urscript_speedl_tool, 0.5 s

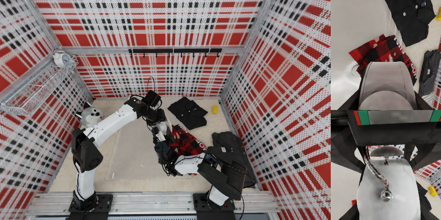R -13 626 380, -2 10 99, 89 -45 6, 57. L -26 605 426, 44 86 25, 88 -47 5, 57. Camera 793, 0 76 65, 100 1 0

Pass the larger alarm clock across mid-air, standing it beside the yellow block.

speedl(in_tool([-0.004, 0.000, 0.001, 0.00, -0.01, -0.02]), a=5) # right
rq_move(211) # right
speedl(in_tool([0.001, 0.001, -0.001, 0.00, 0.01, 0.00]), a=5) # left
rq_move(0) # left
